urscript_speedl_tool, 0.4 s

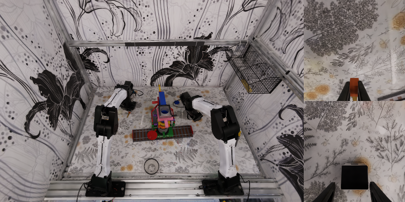R 304 854 569, 45 86 23, 43 2 -90, 56. L -164 834 606, 3 99 12, 94 1 -33, 12. Camera 897, -1 77 64, 100 1 0

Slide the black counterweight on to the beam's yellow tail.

speedl(in_tool([-0.001, -0.001, 0.013, 0.00, 0.00, 0.00]), a=5) # right
rq_move(94) # right
speedl(in_tool([0.000, 0.000, 0.000, 0.00, 0.00, 0.00]), a=5) # left
rq_move(255) # left
